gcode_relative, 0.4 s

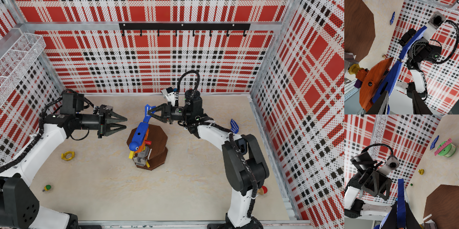R 392 17 260, 10 99 -8, 35 -11 -93, 7. L 326 112 279, 16 -94 -28, 36 -21 91, 32. Camera -124 -61 876, 64 -1 -77, -1 -100 1

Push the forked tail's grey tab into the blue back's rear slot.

T1 G91 G1 X-0.4 Y0.0 Z2.3 A-0.2 B-0.8 C0.4 S0.0
T2 G91 G1 X0.0 Y0.0 Z0.0 A0.0 B0.0 C0.0 S31.9
